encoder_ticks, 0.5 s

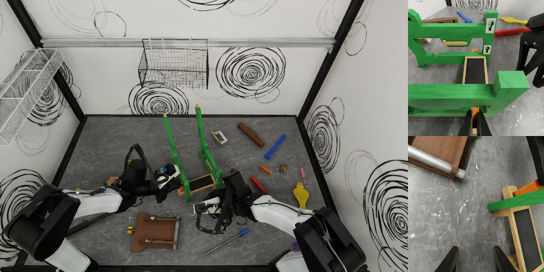R joints 31 80 33 -8 -25 -69, 231 -78 64, 23 64 -74, 89 17 42, 39. L joints -29 93 35 24 34 21, 299 33 98, 33 -83 -45, -93 -37 0, 7. Camera -125 -53 897, 64 -1 -77, -1 -100 1
2405,2958,2422,1960,1762,1264,39,1715,3111,2450,2321,2435,2285,7

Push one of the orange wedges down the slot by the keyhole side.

2405,2958,2422,1960,1762,1264,39,1713,3145,2441,2363,2433,2284,0
